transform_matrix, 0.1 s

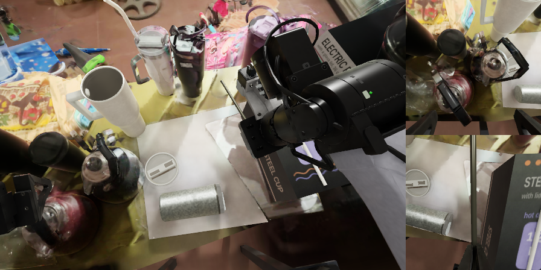R 327 -146 271, 28 7 -96, 25 -97 0, 6. L 279 279 323, 48 2 -88, 1 -100 -1, 92. Camera 179 -19 680, 38 -4 -92, -16 -99 -2
right matrix: 0.927 0.251 0.279 0.327 0.241 -0.968 0.070 -0.146 0.287 0.003 -0.958 0.271; gripper: 0.006
left matrix: 0.878 0.012 0.478 0.279 0.005 -1.000 0.016 0.279 0.478 -0.012 -0.878 0.323; gripper: 0.092

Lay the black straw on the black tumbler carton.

right matrix: 0.929 0.194 0.317 0.307 0.184 -0.981 0.061 -0.184 0.322 0.002 -0.947 0.296; gripper: 0.000
